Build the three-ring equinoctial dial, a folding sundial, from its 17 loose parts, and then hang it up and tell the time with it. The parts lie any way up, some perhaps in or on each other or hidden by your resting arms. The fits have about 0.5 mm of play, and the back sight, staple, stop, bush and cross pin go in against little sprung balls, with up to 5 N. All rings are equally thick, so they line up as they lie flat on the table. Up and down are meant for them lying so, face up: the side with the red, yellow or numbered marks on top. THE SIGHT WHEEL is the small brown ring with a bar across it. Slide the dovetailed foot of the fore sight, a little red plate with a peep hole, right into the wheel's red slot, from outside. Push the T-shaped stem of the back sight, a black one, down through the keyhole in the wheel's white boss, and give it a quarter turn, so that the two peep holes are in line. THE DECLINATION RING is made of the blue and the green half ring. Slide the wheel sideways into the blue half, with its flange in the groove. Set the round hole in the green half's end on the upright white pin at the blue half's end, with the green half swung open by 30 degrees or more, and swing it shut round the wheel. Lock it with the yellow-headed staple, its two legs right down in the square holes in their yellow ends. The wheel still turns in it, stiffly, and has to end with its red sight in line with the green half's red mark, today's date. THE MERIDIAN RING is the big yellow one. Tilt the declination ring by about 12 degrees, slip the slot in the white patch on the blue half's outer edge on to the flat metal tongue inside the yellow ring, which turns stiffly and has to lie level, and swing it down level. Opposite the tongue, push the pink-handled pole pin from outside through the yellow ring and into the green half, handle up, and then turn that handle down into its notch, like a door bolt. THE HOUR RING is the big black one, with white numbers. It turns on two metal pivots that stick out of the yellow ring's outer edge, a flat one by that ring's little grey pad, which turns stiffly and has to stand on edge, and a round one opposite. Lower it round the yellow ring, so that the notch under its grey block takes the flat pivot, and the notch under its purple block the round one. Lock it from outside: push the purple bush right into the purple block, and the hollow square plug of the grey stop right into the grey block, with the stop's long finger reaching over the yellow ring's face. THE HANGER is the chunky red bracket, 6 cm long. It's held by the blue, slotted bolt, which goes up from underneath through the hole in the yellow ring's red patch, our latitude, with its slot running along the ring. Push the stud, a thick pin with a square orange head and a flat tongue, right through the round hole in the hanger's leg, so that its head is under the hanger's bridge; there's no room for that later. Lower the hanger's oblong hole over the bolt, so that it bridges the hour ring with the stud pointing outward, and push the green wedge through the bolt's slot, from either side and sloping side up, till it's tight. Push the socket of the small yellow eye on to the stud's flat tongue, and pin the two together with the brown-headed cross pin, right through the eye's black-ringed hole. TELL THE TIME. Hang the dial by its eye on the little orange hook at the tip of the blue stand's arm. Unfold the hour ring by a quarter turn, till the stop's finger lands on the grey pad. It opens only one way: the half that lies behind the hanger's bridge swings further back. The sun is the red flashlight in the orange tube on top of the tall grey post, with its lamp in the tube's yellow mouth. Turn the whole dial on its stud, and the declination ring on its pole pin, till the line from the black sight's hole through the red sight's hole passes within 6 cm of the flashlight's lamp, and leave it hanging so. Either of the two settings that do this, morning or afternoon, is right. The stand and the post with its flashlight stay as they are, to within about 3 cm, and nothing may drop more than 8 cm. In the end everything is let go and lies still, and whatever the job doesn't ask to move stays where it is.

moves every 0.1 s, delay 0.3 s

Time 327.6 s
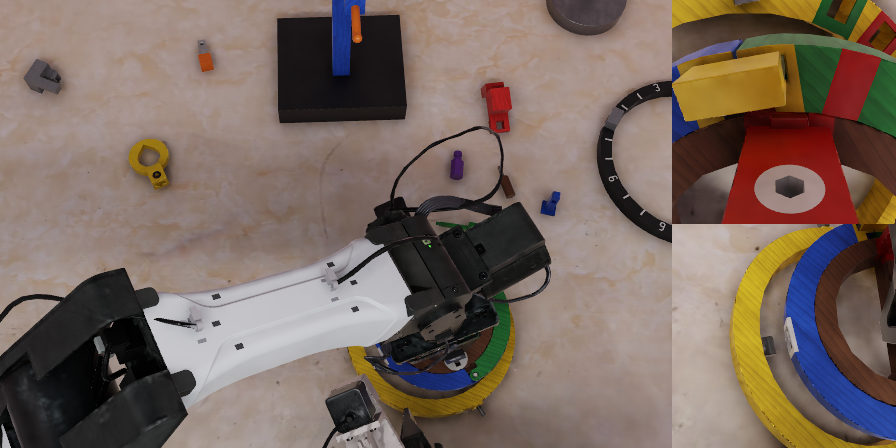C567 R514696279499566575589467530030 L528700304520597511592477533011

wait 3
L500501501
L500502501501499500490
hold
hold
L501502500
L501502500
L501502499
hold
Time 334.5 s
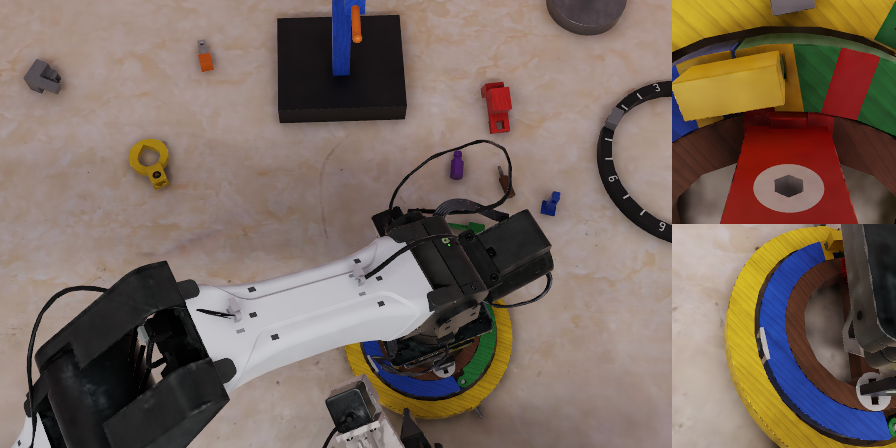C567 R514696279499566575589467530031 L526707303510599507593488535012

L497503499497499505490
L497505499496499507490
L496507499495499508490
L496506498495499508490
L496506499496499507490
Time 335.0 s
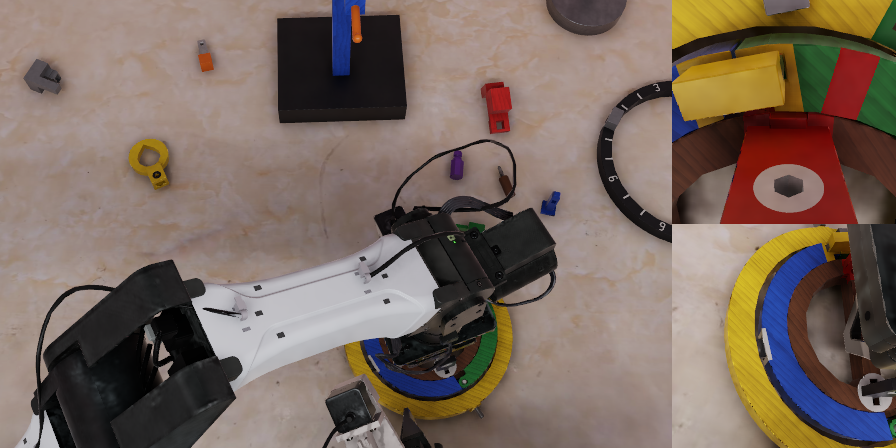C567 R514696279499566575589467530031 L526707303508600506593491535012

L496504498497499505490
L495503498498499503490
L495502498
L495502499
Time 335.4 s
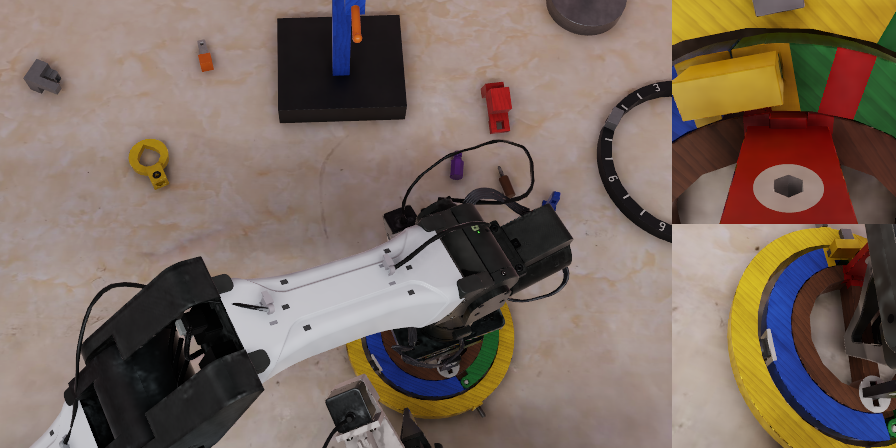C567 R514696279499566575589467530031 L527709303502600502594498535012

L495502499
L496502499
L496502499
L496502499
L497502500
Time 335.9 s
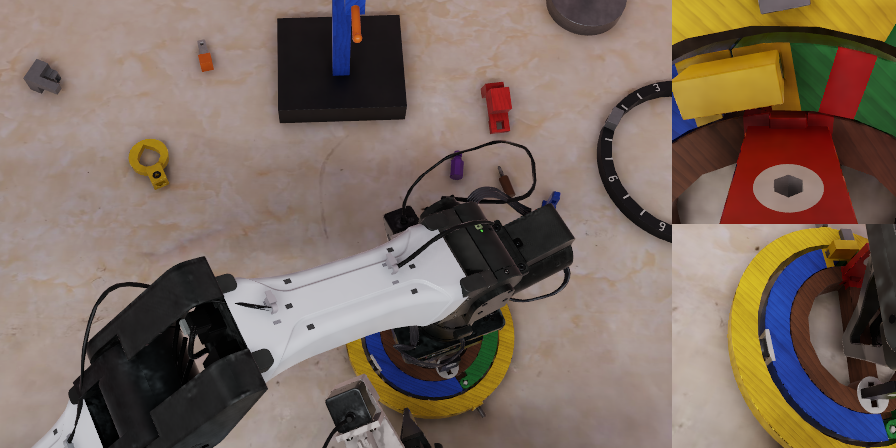C567 R514696279499566575589467530031 L527709303501600501594499535012

L497502500
L497502500
L498502500
L498502500
L498501500
L498502500
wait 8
L499501500500500501515
L499501500500500501515
L499501500500500501513
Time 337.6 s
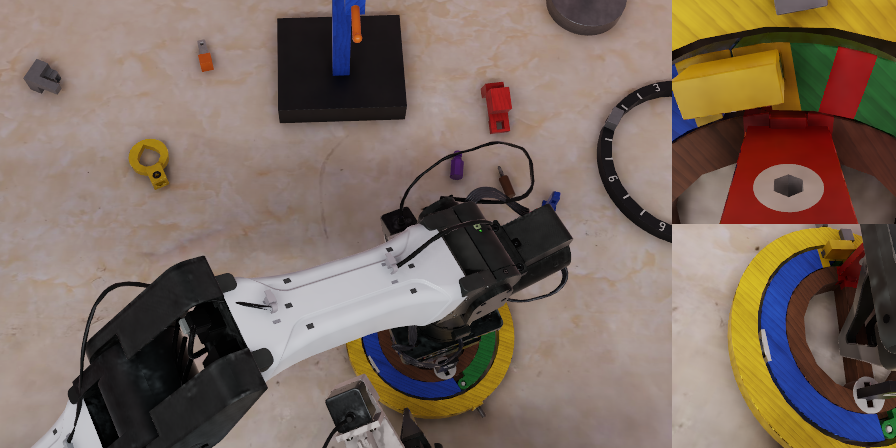C567 R514696279499566575589467530031 L526709303500600501593500536012

L502499501
L502498501
L502498501
L501492500
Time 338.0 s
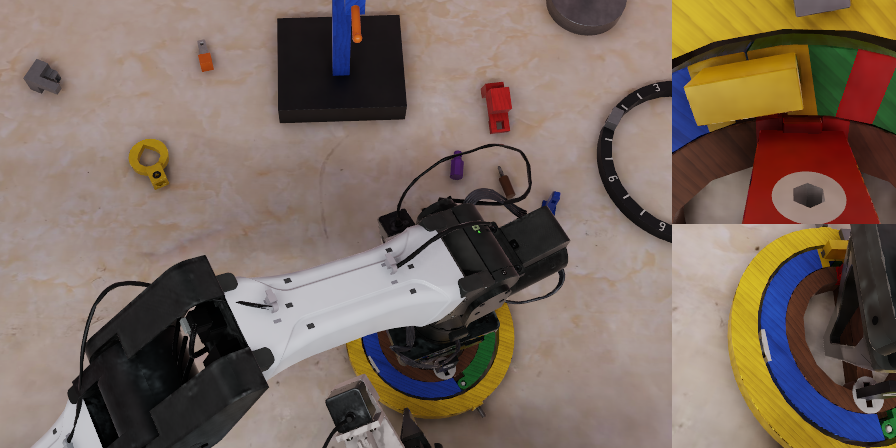C567 R514696279499566575589467530031 L525710303499600500593501536025

L500486500500500500500
L502477500
L504468501501500498500
L494467504503497499500
L482468506504494500500
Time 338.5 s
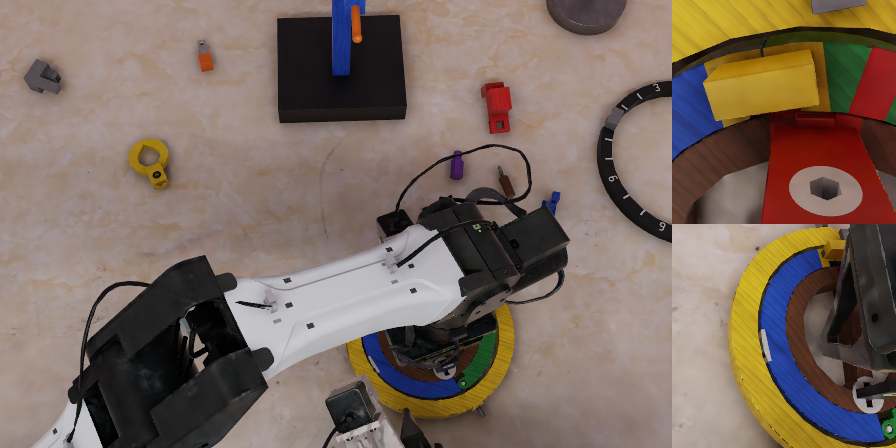C567 R514696279499566575589467530031 L525709302497600500593503536026

L467471508505492501500
L458472510506490501500
L456476511507489501500
L460481512507489500500
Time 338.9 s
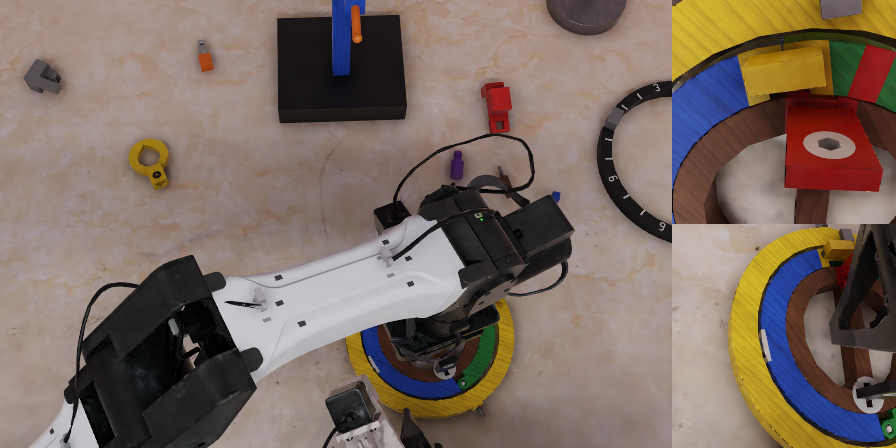C567 R514696279499566575589467530031 L522704303496600500592504539026

L462485512508490500500
L462486512508490500500
L474485511508493499500
L474485511508493498500
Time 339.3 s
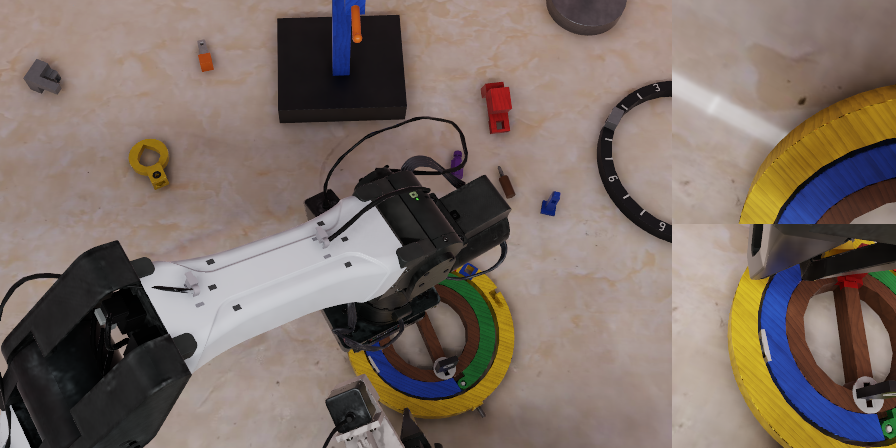C567 R514696279499566575589467530031 L506701305489599501587509549026

L471486511508493499500
L462487510508491500500
L473486511508493499500
L472486511508493499500
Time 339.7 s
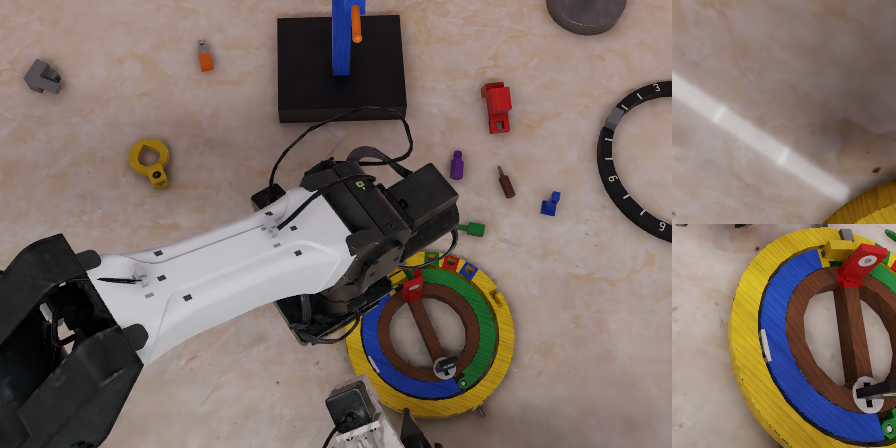C567 R514696279499566575589467530031 L495700307486599502582510557026

L470487511508493500500
L460488510508491502500
L471488510508493501500
L471488510508493501500
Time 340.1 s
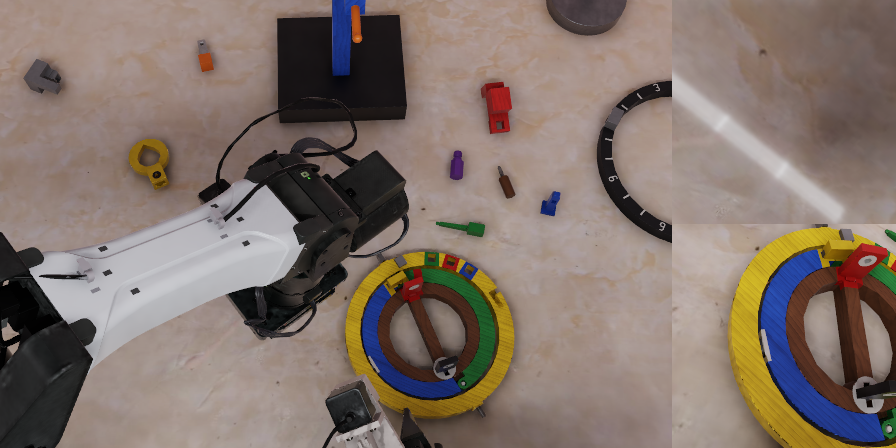C567 R514696279499566575589467530031 L486699309483599504577510563026

L469489510508493501500
L459490510508491502500
L469489510507494501500
L470489510508495501500
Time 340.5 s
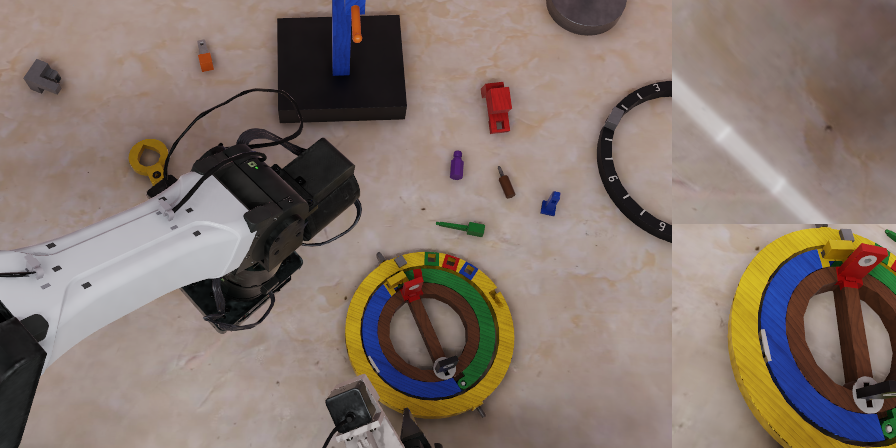C567 R514696279499566575589467530031 L474698311479598505570511570026

L468490510508495502500
L459490509508493503500
L469490509507495502500
L469490510507496502500
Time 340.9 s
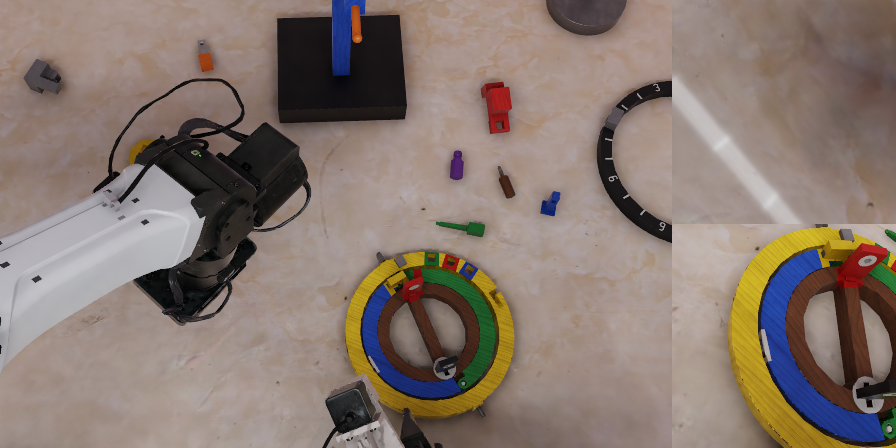C567 R514696279499566575589467530031 L462698313476597506562511578026

L467491510507496503500
L458491510508494504500
L469490509507496503500
L469490510507497503500
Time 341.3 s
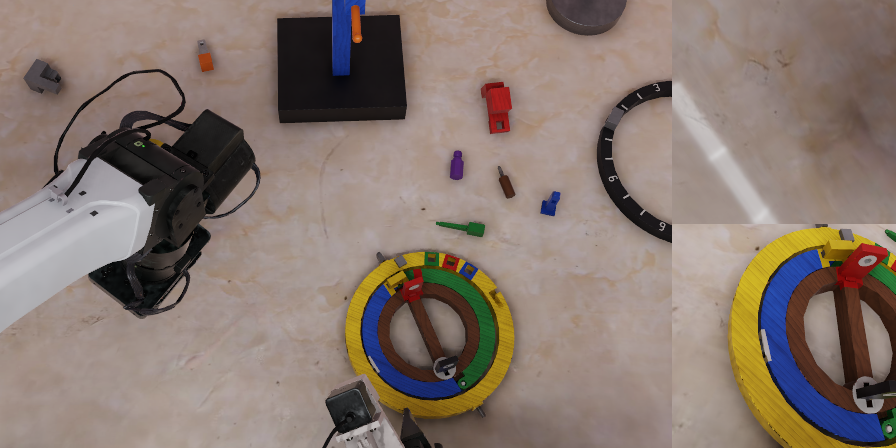C567 R514696279499566575589467530031 L450697315472596506553511584026

L466491511507497504500
L457491511508494505500
L468491509507497504500
L469490510507497504500
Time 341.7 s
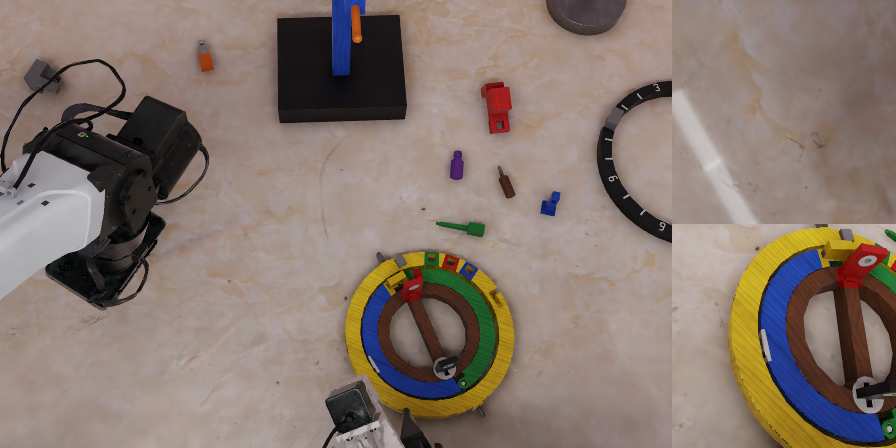C567 R514696279499566575589467530031 L441697317469595506546510588026

L466490510507496505500
L456490510508494506500
L467491508507496505500
L468490509507497505500
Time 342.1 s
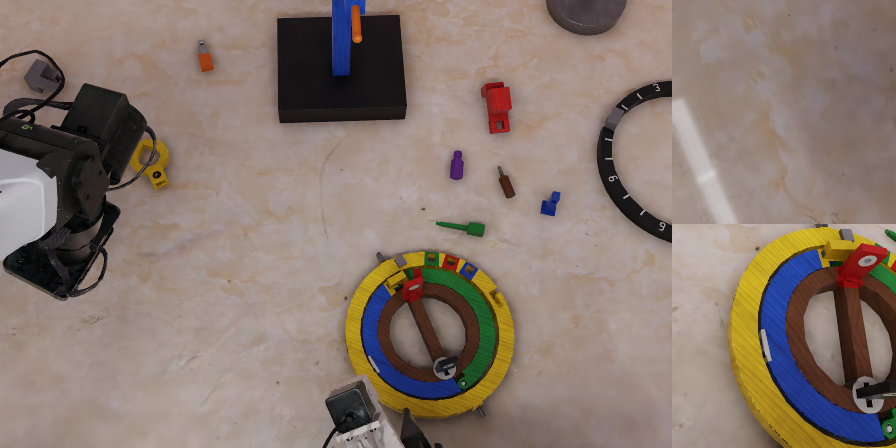C567 R514696279499566575589467530031 L430697319466594505538509592026

L465490511507496505500
L456490511508494506500
L466490510507496506500
L470490510506498506500
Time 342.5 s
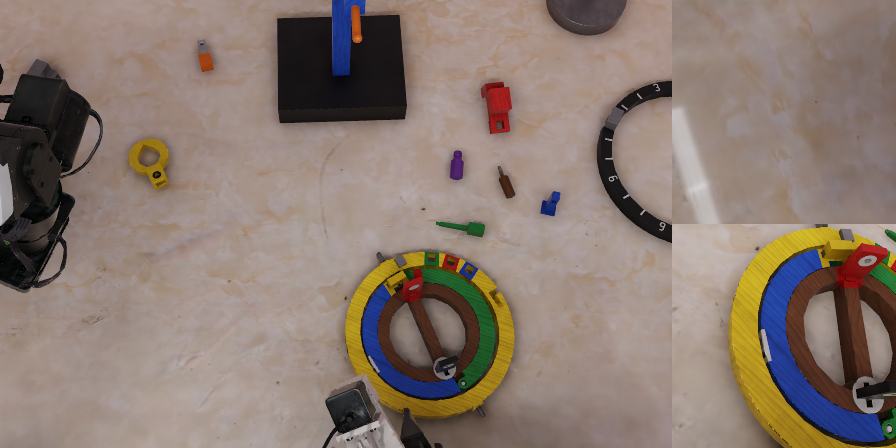C567 R514696279499566575589467530031 L417696321462592504528507596026

L473491510506498505500
L471491510506497505500
L472491510505497505500
L478492511505499505500
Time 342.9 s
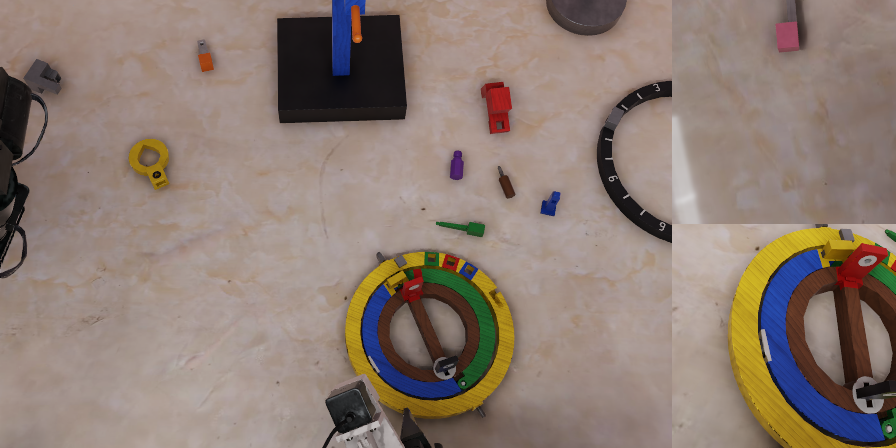C567 R514696279499566575589467530031 L406696322459591503520505598026

L484492512504500505500
L486492512505500505500
L487491512505500504500
L486491511505500504500
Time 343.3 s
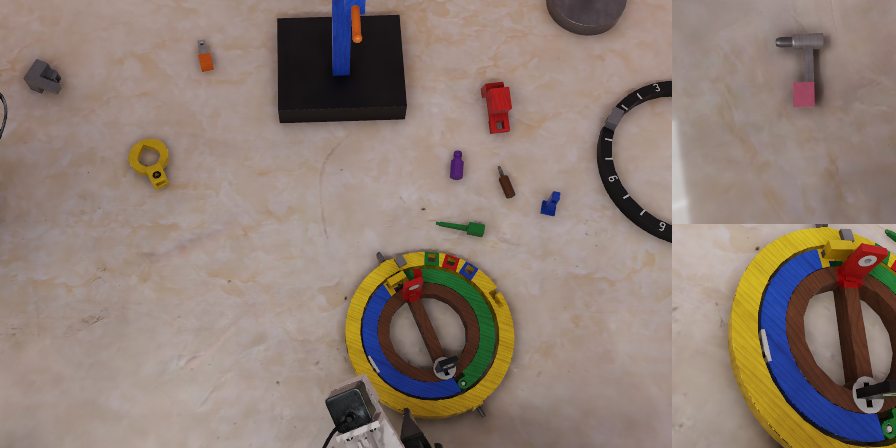C567 R514696279499566575589467530031 L399696322457590502514504599026

L485491511504500504500
L486491511504500504500
L487491511504500504500
L490491510504501504500
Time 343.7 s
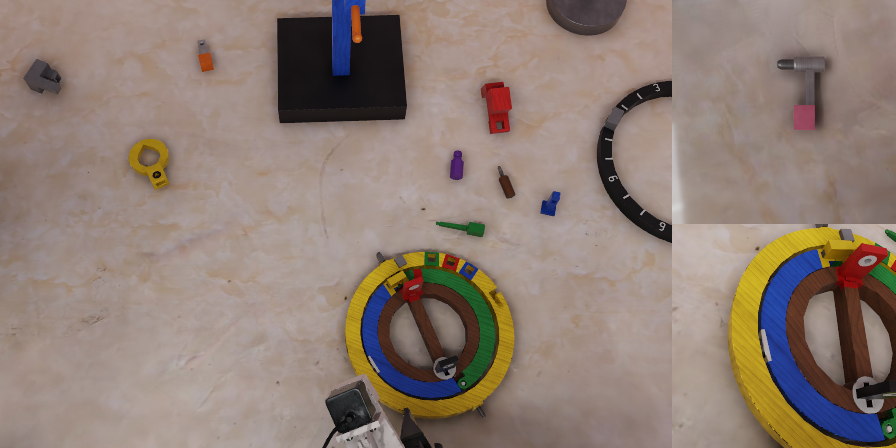C567 R514696279499566575589467530031 L396695323456590502511503599026

L493491510504502504500
L494492510504502504500
L495492510504502504500
L495492510503502504500
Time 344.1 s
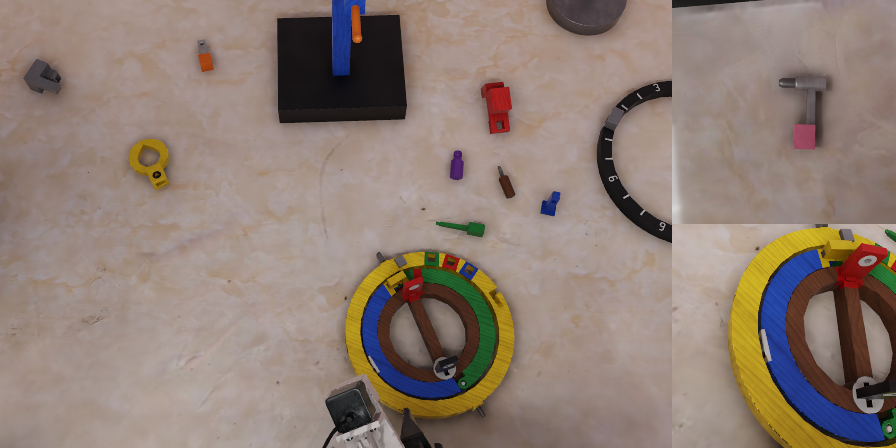C567 R514696279499566575589467530031 L394695323455590502510503599026

L495492509503502503500
L496493508503501503500
L497495506502501502500
L498497503
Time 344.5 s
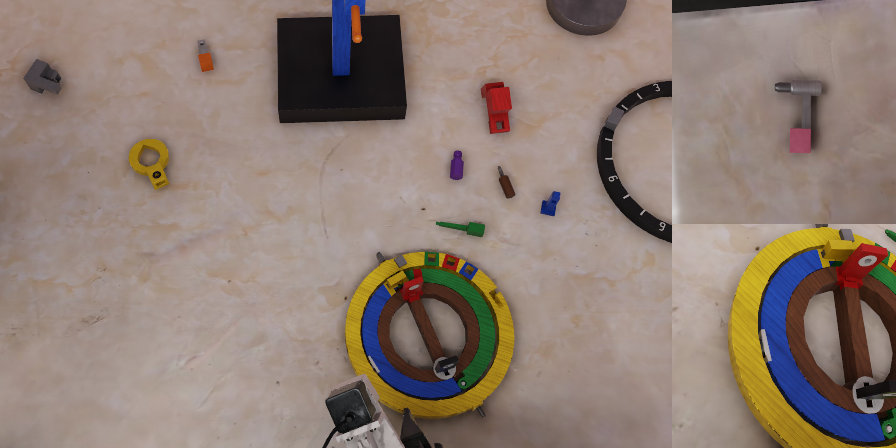C567 R514696279499566575589467530031 L393695324454589503510502599026

L500497502
hold
hold
hold
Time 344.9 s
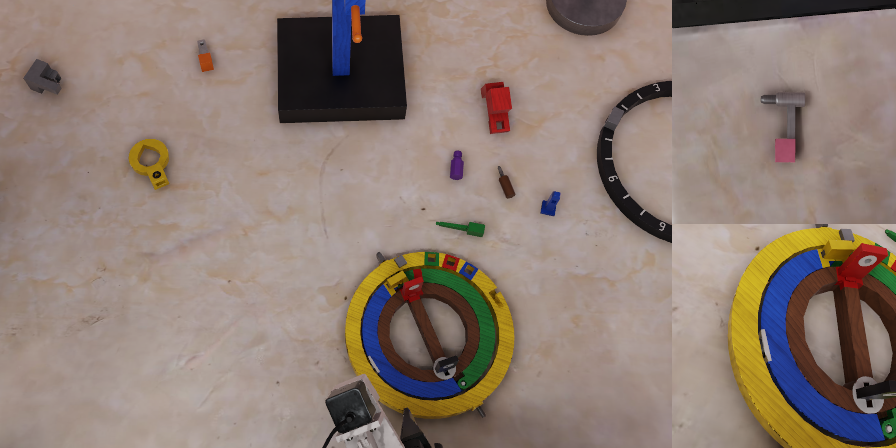C567 R514696279499566575589467530031 L392694326453588505511501599026

hold
L497507501
L493514503502500500500
L490522502
L487531498
L489533495
L491531496498500499500
L495521499
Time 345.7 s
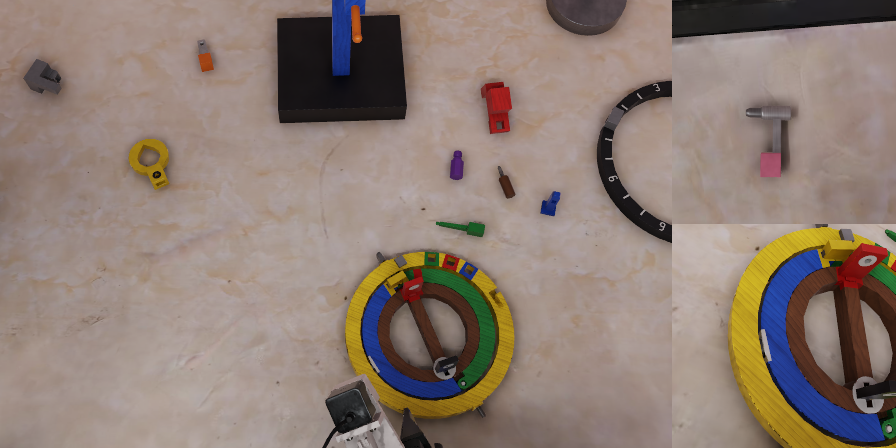C567 R514696279499566575589467530031 L390695327452587507511498599026

L496518499
L496517496
L496519494498500498500
L497520493497501498500
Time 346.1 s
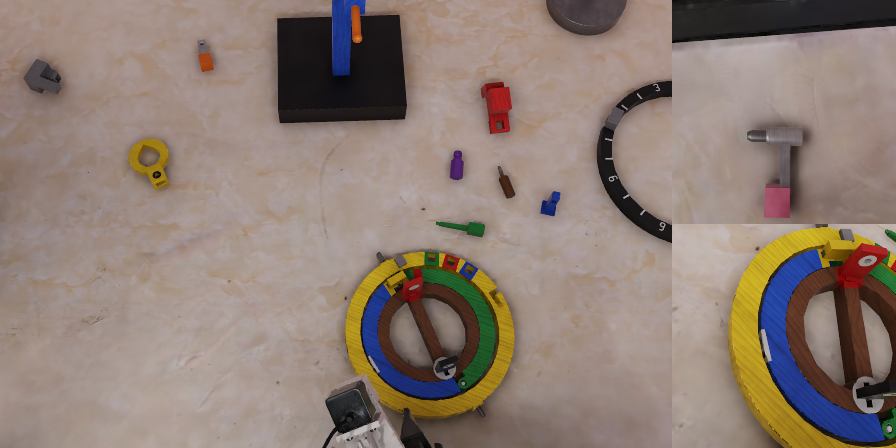C567 R514696279499566575589467530031 L387702327451587506511499599026

L498520494497501497500
L498519494498501497500
L499517494498500497500
L500517493498500497500
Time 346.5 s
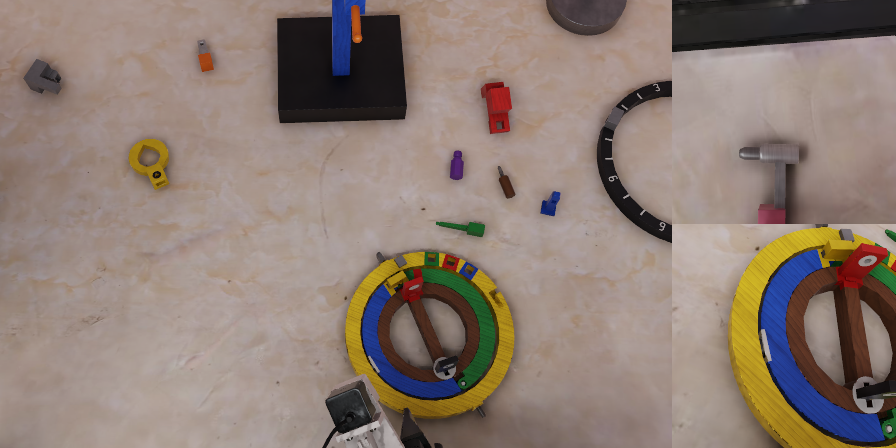C567 R514696279499566575589467530031 L385704328451587507511498599026

L501518494497500497500
L502517493497500497500
L502515492497500497500
L503512493498500497500
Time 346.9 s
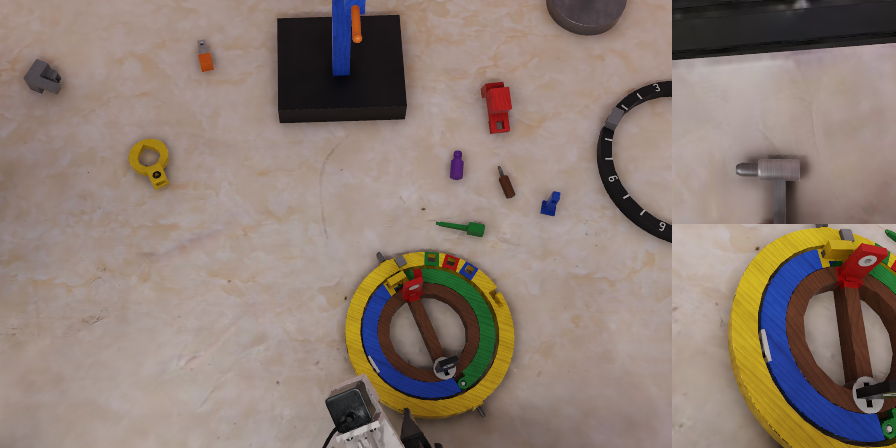C567 R514696279499566575589467530031 L384706328451587507511498599026

L503511493498500497500
L503511492498500497500
L503511492498500497500
L503510493498500497500
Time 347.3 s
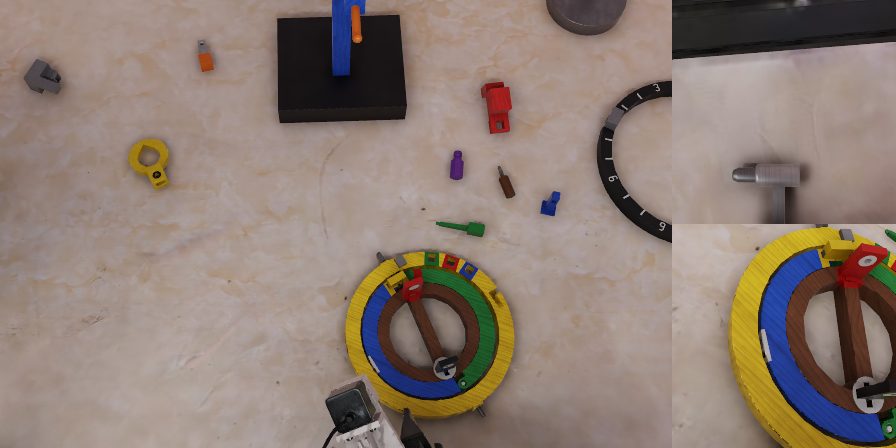C567 R514696279499566575589467530031 L383707328451587506511499599026

L503507497
L502504499
L501502500
hold
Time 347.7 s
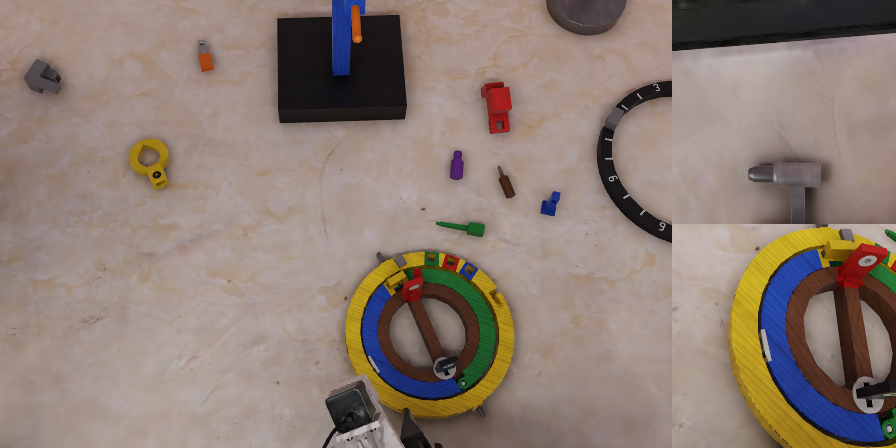C567 R514696279499566575589467530031 L384709326452587505510501599026

hold
hold
L500500499500500500474
L500500499500500500474
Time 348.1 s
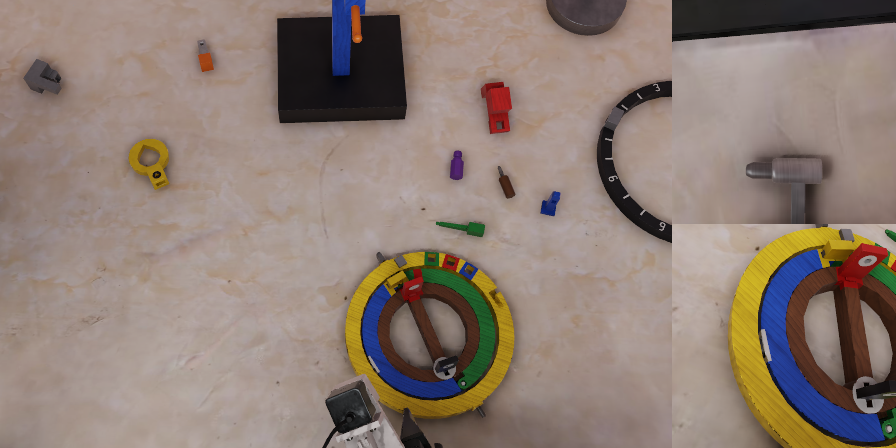C567 R514696279499566575589467530031 L384710326453588505511500599026

L500500499500500500490
L500499500500500500490
L500500500500500500490
L501494498
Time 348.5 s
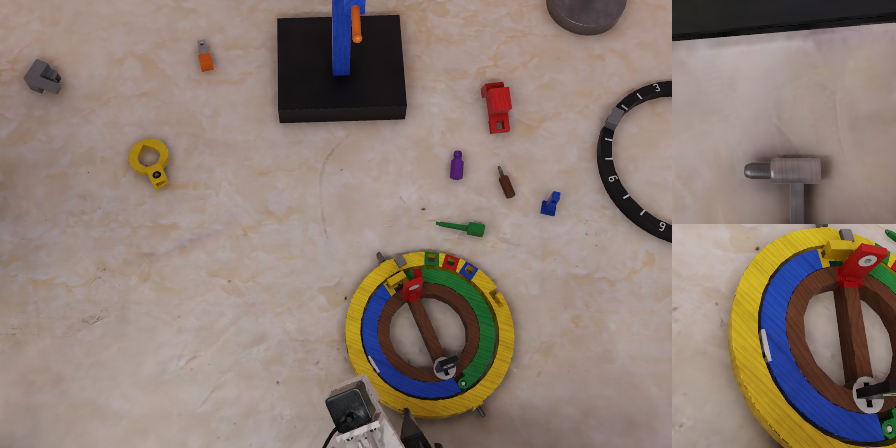C567 R514696279499566575589467530031 L384710326453588505511500599011

L501489496498500500490
L502479498
L504469501500500500490
L516467505502503501490
L529470508504506501490
L541479508503508501490
L547486506502508501490
L546491502502507501490
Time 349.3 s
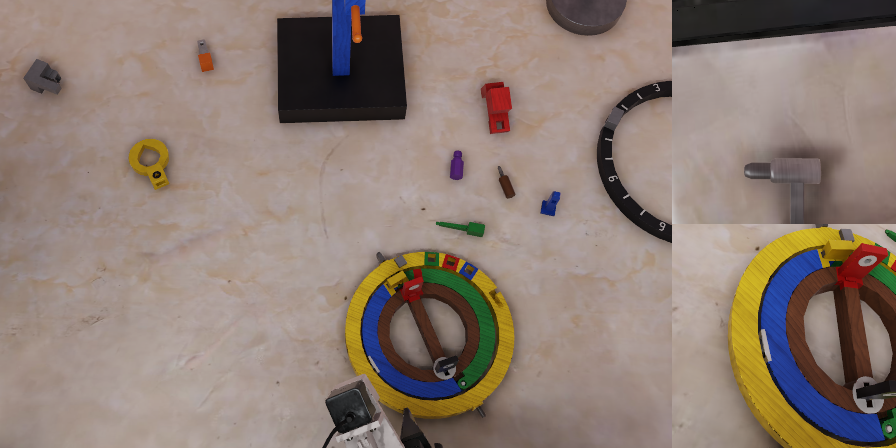C567 R514696279499566575589467530031 L386706325454589503512503599011

L545492499502507501490
L543490500502506502490
L543489501503506502490
L528489501503503502490
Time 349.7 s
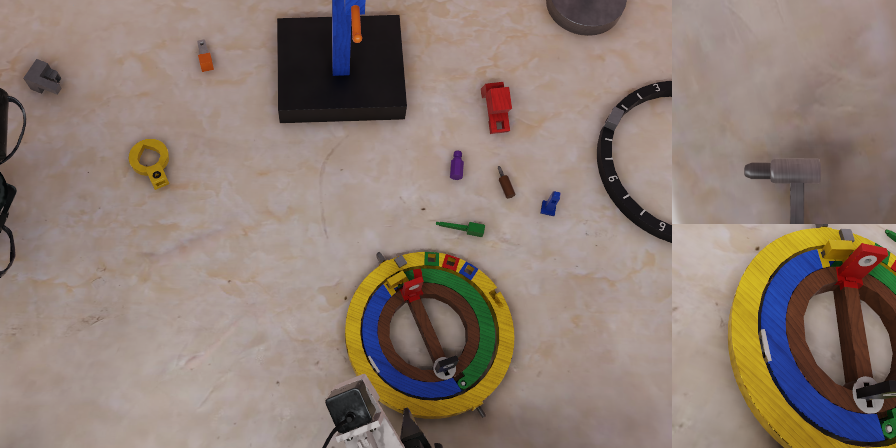C567 R514696279499566575589467530031 L401704327455589510525502597011

L527489501503503502490
L530488502503504502490
L539488503503506502490
L530488504503505502490
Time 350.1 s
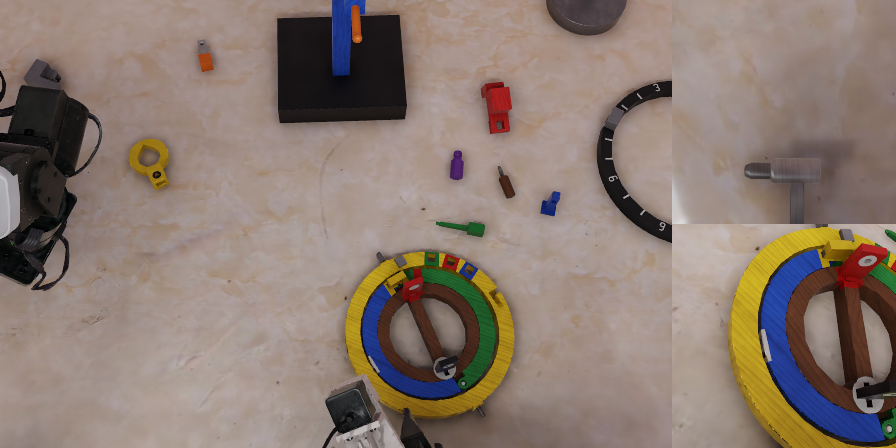C567 R514696279499566575589467530031 L415704327457589514534502594011

L529488506503504503490
L531490506503504503490
L540491507502506503490
L531492505502505502490
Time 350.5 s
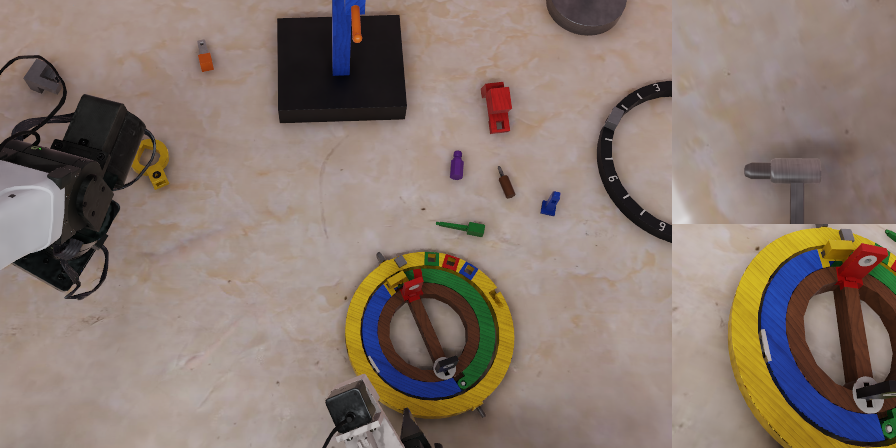C567 R514696279499566575589467530031 L426703327459589518542501591011

L529492504502504502490
L531492503502505503490
L540493505502507503490
L531493504502505503490
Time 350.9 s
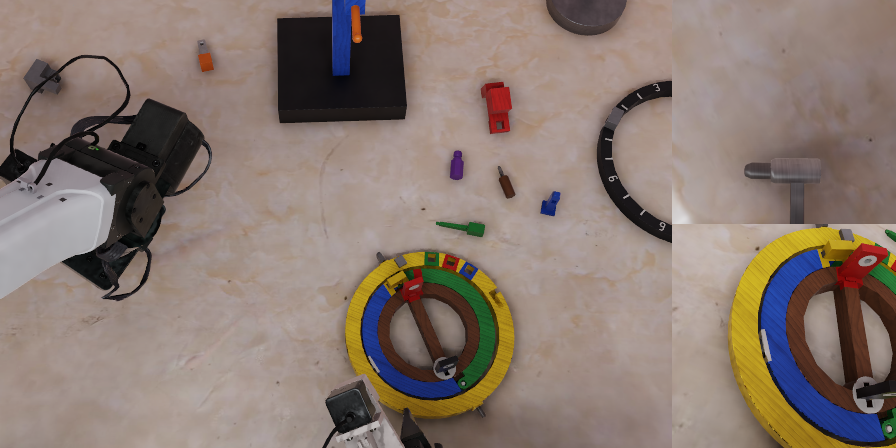C567 R514696279499566575589467530031 L437703328461589522549501587011

L529492504502504502490
L531492504501505503490
L540492505501507503490
L532493503502506503490
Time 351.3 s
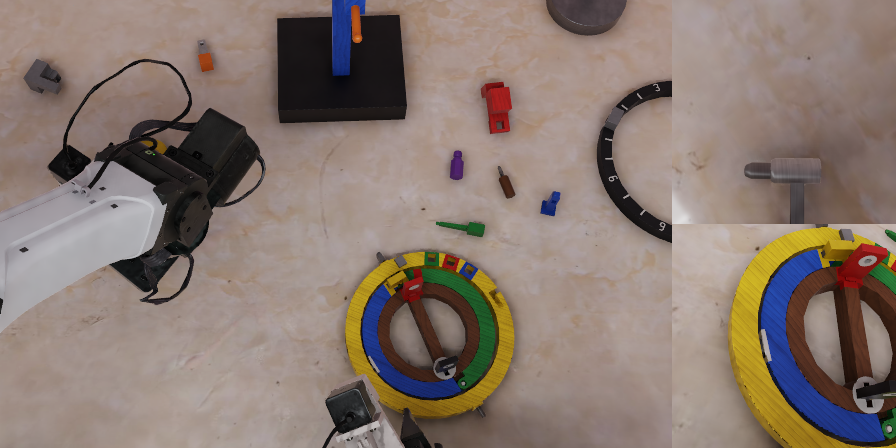C567 R514696279499566575589467530031 L448703328463589525557501582011

L530493501502506503490
L531493501501506503490
L540492505502507503490
L531493503502506502490
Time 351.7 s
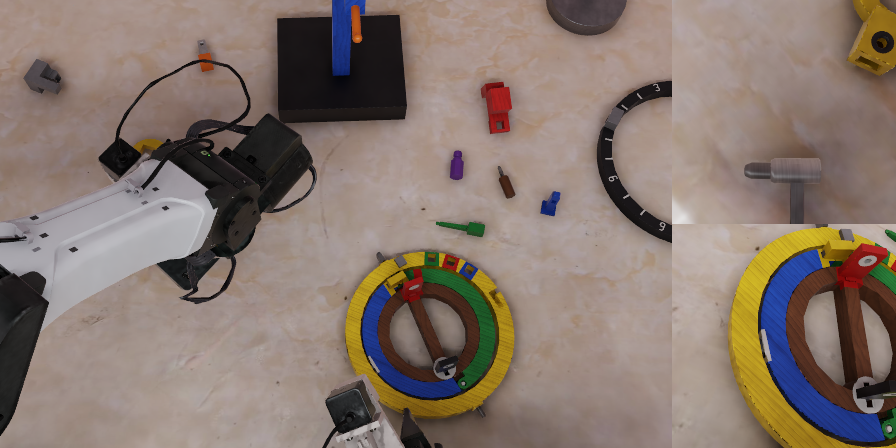C567 R514696279499566575589467530031 L460703329465589528563501577011

L530493501502506503490
L531493501501506503490
L541493504501508503490
L532493502502506503490
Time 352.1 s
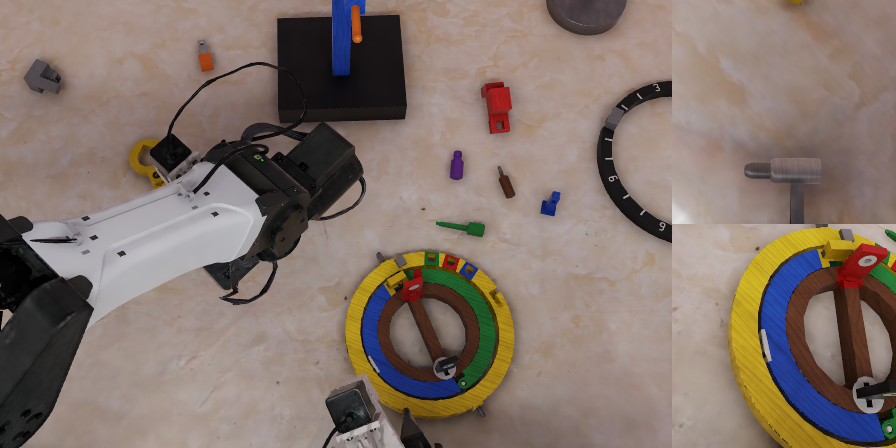C567 R514696279499566575589467530031 L471703329468589531570500572011

L530493500501506503490
L531494500501507504490
L540494502501508503490
L530494500501507503490
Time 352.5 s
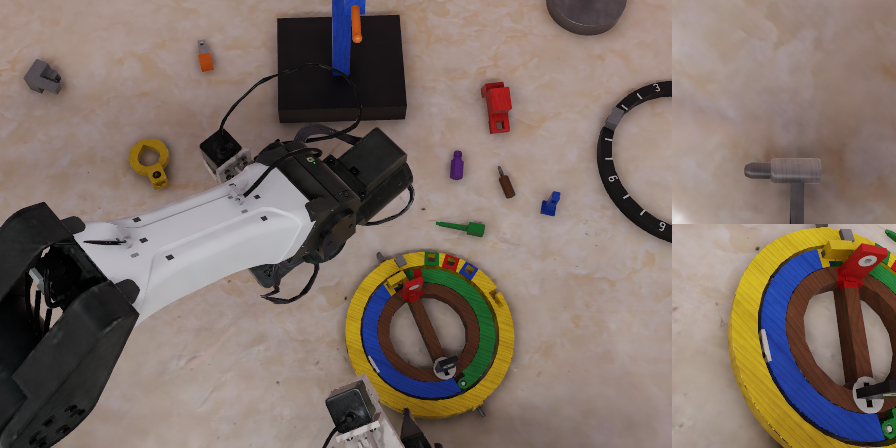C567 R514696279499566575589467530031 L483703330470589534575500566011

L530494499501507503490
L531493500501508503490
L538494502502509503490
L529495500501507503490
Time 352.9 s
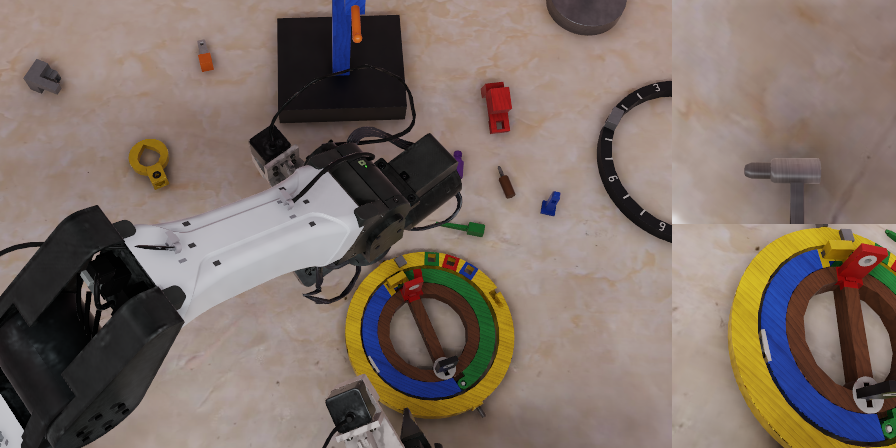C567 R514696279499566575589467530031 L494703331473589536579499561011

L524499497501507503490
L519502499501505503490
L519503500502505503490
L513506500502504503490
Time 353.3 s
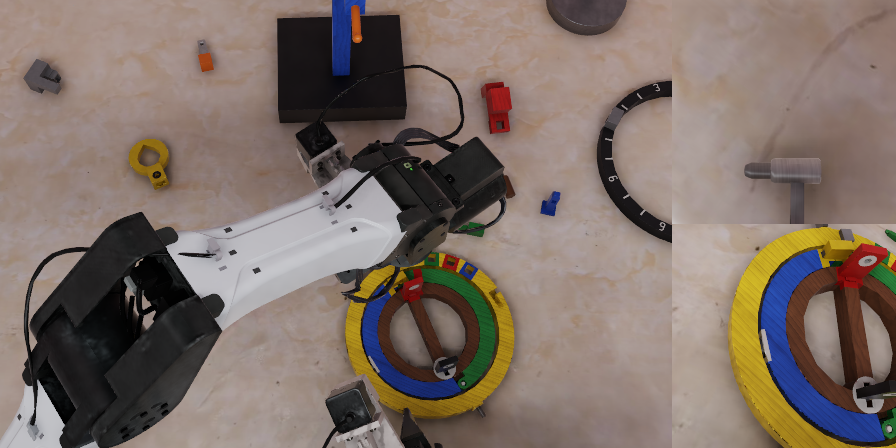C567 R514696279499566575589467530031 L504703332476589539583498556011

L508507497501503503490
L504506498502502503490
L503505500502501502490
L503506500502501502490
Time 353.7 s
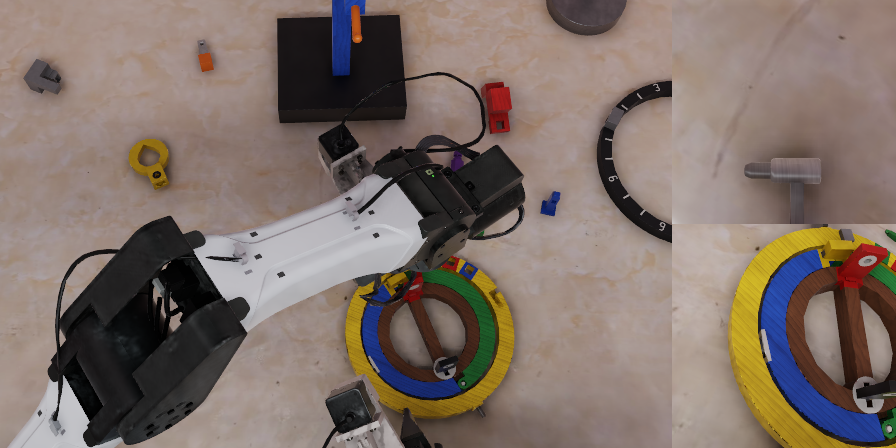C567 R514696279499566575589467530031 L509705332477589539585499552011

L502508499502501502490
L501508498502501502490
L500509498501501503490
L501509498501501503490
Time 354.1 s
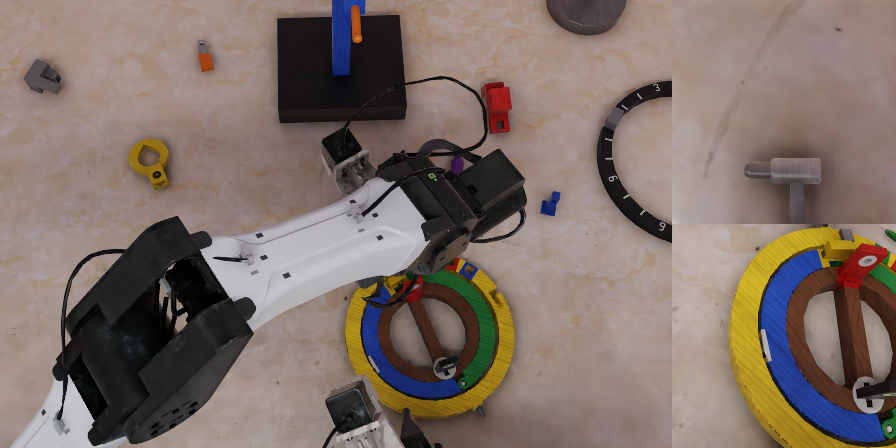C567 R514696279499566575589467530031 L509707332478589539585499552011

L501506498502501503490
L502504498502501502490
L501501498502501502490
L501500499502501502490
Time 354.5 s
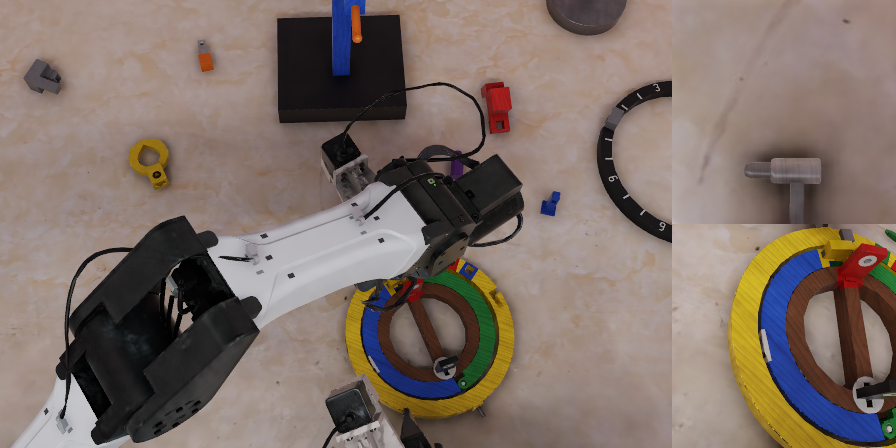C567 R514696279499566575589467530031 L509709332477589539585499552011

L501500498502501503490
L501500498502501503490
L501500498501501503490
hold
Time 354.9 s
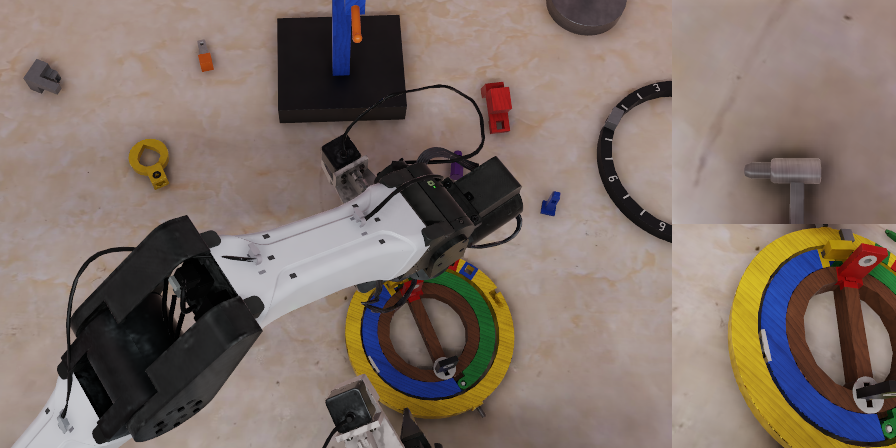C567 R514696279499566575589467530031 L509710332477589539585499552011

hold
hold
L500499500500500500516
L500499500500500500516
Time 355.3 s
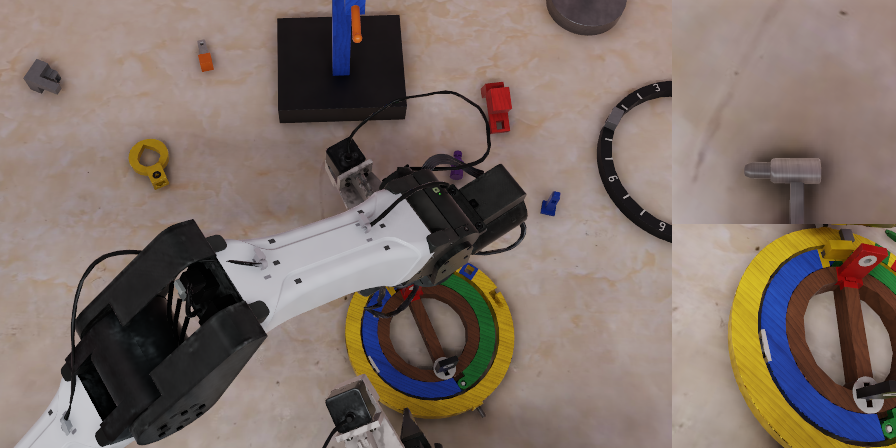C567 R514696279499566575589467530031 L509710331476588541586500551011

L500499500500500500513
hold
hold
hold
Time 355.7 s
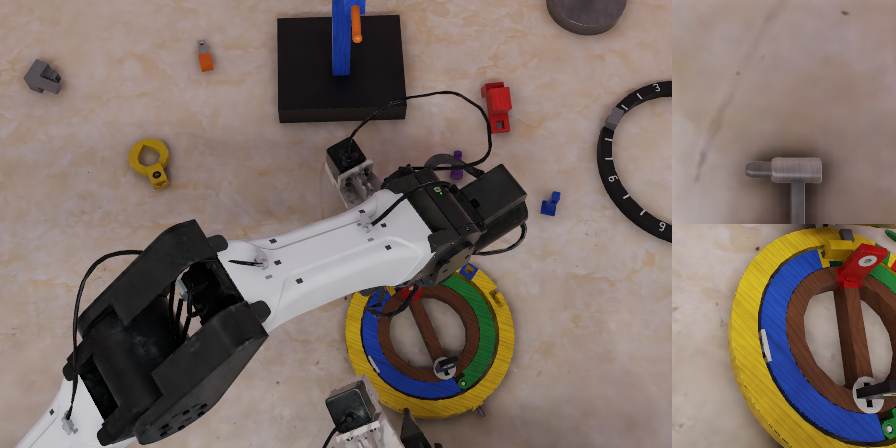C567 R514696279499566575589467530031 L509710331475588540586501551025

L501494498
L502490495
L503483492500500500500
L504476489
L507465488
L509457485
